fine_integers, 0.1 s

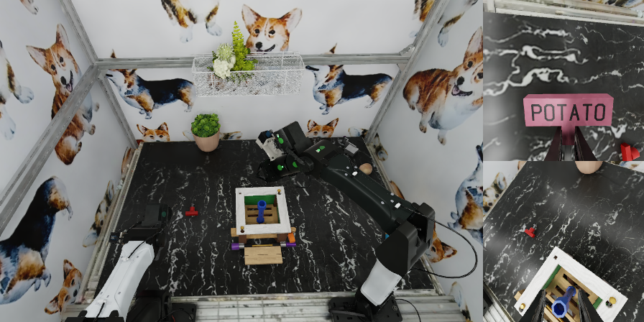R 352 -11 257, 36 54 -76, 57 -78 -28, 34. L 206 373 87, 33 43 -84, 94 -12 31, 12. Camera -130 61 891, 64 -1 -76, -3 -100 -1
35231,-1115,25683,-24970,-6814,-7204,3382,20616,37279,8668,-21181,-20279,-8483,1160

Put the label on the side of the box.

34840,3174,24759,-22976,-7877,-6628,3234,22326,35724,9558,-22443,-18464,-10228,0
